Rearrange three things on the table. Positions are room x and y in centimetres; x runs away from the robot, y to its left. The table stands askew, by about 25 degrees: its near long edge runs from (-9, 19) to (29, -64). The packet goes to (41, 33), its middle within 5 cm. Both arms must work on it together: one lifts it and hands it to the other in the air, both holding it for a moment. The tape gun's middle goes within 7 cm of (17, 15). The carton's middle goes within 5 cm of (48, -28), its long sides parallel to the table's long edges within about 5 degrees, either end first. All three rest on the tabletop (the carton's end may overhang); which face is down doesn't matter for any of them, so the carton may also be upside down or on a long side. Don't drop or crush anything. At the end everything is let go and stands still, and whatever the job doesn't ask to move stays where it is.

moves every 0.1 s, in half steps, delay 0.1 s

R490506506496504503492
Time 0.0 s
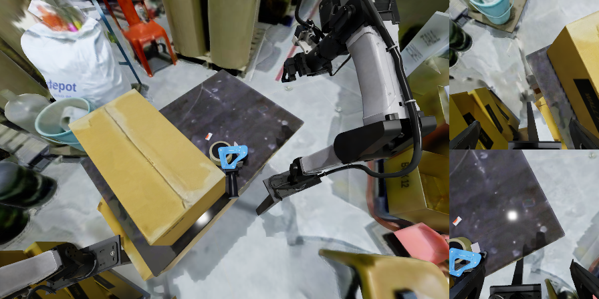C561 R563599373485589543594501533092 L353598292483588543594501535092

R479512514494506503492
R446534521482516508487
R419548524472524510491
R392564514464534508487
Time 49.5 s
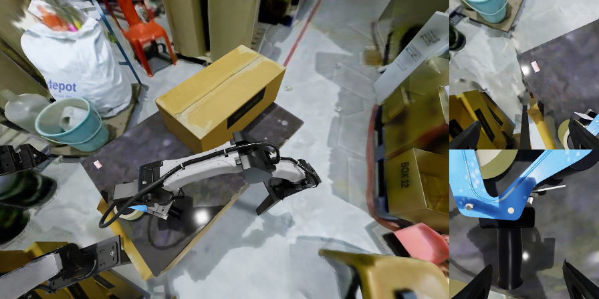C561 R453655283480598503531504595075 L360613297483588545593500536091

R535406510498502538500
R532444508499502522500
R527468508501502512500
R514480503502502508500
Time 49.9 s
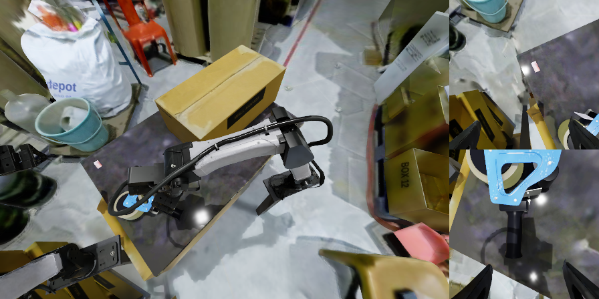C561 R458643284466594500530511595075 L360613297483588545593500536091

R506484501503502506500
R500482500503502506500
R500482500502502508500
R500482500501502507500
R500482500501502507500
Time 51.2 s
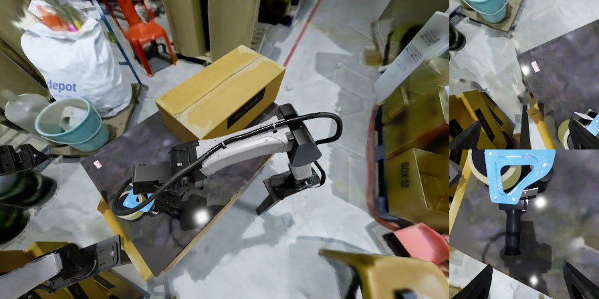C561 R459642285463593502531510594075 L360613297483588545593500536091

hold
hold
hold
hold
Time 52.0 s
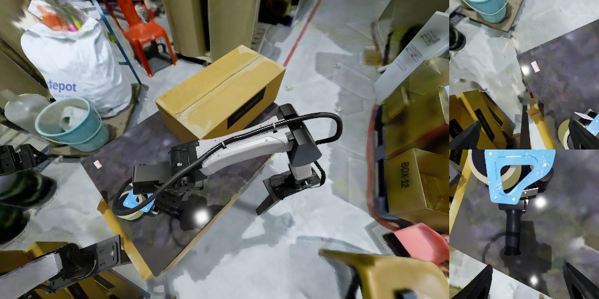C561 R459642285463593502531510594075 L360613297483588545593500536091

done
